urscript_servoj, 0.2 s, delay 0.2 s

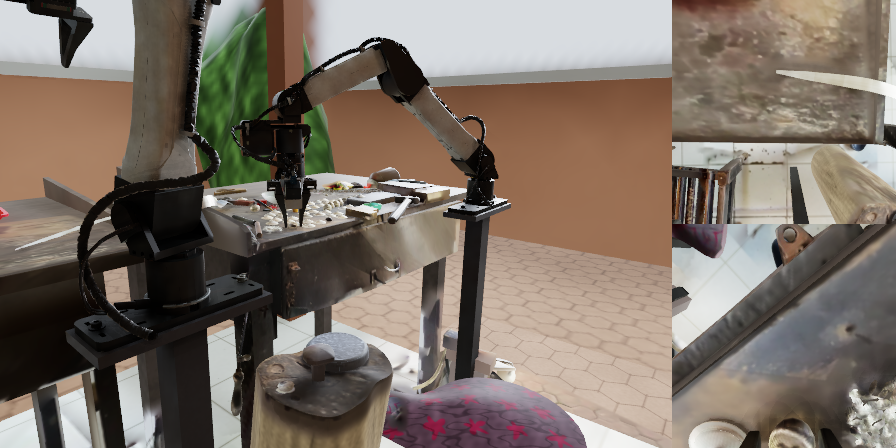R joints 57 138 113 -65 -4 -82, 237 -5 186, -7 3 -100, 65 76 -2, 27. L joints 12 77 97 -84 5 12, 273 440 483, 44 0 -90, -2 -100 -1, 94. Camera -448 643 407, 64 -73 -23, -75 -66 0
servoj([0.9994, 2.4109, 1.9671, -1.1374, -0.0775, -1.4286]) # right
rq_move(182) # right
servoj([0.2078, 1.3512, 1.6954, -1.4718, 0.0954, 0.2076]) # left
rq_move(0) # left

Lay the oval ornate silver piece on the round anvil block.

servoj([0.9995, 2.4108, 1.9663, -1.1234, -0.0759, -1.4242]) # right
rq_move(205) # right
